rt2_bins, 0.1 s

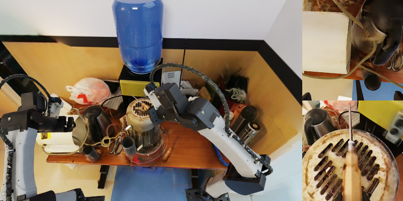R 258 -50 392, 60 47 -64, 57 -82 -6, 21. L 275 351 301, 48 0 -88, -2 -100 -2, 93. Camera -124 -32 879, 67 -3 -74, -7 -100 -1

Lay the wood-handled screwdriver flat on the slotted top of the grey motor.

0 129 129 127 128 129 128 255 128 128 128 128 128 128 0
